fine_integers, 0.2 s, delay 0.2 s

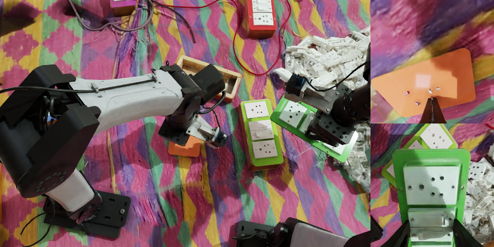R 255 -245 147, 6 14 -99, 92 -39 0, 56. L 218 48 24, -1 1 -100, -97 24 1, 3. Camera 12 -6 704, 32 6 -94, 19 -98 0
25515,-24508,14683,-25465,-16774,-1898,5635,21843,4778,2400,19297,-24702,-197,282

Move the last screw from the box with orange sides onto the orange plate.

25524,-24524,14684,-25458,-16774,-1885,4920,21921,4849,2719,19284,-24778,-155,114
